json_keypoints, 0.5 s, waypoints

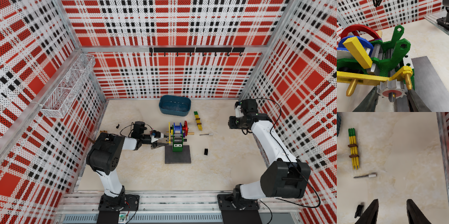R 365 -326 196, 52 -1 -85, -5 -100 -2, 39. L 308 62 106, 7 -97 -24, -97 -2 -24, 40. Camera -125 52 895, 64 0 -77, -1 -100 0
{"right": {"points": [302.0, -325.1, 297.9, 366.5, -296.9, 196.3, 363.3, -355.8, 195.1]}, "left": {"points": [299.0, 178.0, 134.1, 278.8, 61.2, 98.7, 337.0, 62.2, 112.9]}}

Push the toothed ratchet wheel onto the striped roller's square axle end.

{"right": {"points": [302.1, -325.0, 297.8, 366.5, -296.8, 196.1, 363.3, -355.6, 194.9]}, "left": {"points": [298.8, 178.5, 134.2, 271.4, 61.6, 97.0, 344.2, 62.9, 114.8]}}
